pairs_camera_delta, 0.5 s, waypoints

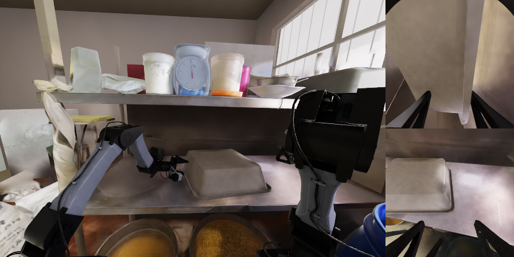R 402 122 550, -20 42 88, 97 -1 22, 92. L -46 232 771, 93 15 33, -23 95 20, 73. Camera 424, 2 -98 -19

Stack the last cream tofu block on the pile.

R: position x=-1 y=+0 z=+0 rotation rx=-0.7 ry=+0.0 rz=-0.1 grip=+1 | L: position x=-26 y=-4 z=-14 rotation rx=-5.0 ry=-3.4 rz=+5.4 grip=+1
